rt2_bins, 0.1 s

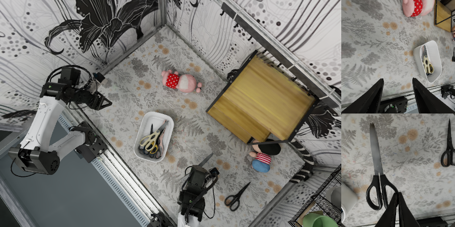R 266 -198 122, 28 -7 -96, -14 -99 3, 6. L 198 354 163, 45 -32 -83, 14 -90 42, 58. Camera 272 -18 997, 13 14 -98, 74 -68 0

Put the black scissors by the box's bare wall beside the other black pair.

0 133 108 121 131 129 126 255 128 128 128 128 128 128 86
